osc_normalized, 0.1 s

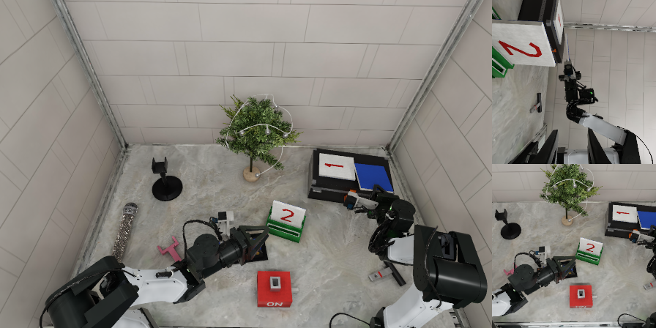R 426 -383 147, 98 -10 -17, -17 4 -98, 9. L 237 -3 198, 53 -84 -6, 7 -3 100, 30. Camera -129 54 922, 65 -1 -76, 0 -100 1

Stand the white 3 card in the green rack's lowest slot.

[-0.018, 0.074, 0.038, 0.078, 0.054, 0.065, 1.00, 0.000, 0.000, 0.000, 0.000, 0.000, 0.000, 0.35]
